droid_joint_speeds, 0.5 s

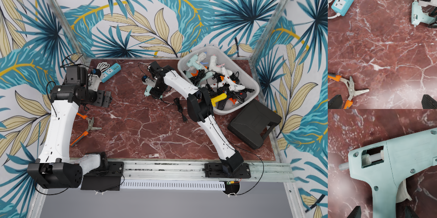R joints 38 153 141 -64 -6 -21, 437 58 23, 12 24 -96, 86 -51 -1, 52. L joints 3 64 72 -66 7 12, 268 292 250, 50 -10 -86, -20 -98 0, 91. Camera -167 -9 928, 49 2 -87, 2 -100 -2

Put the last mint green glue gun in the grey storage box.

[0.00, 0.00, -0.02, 0.01, -0.01, 0.01, 0.43, 0.00, 0.00, 0.00, 0.00, 0.00, 0.00, 0.00]
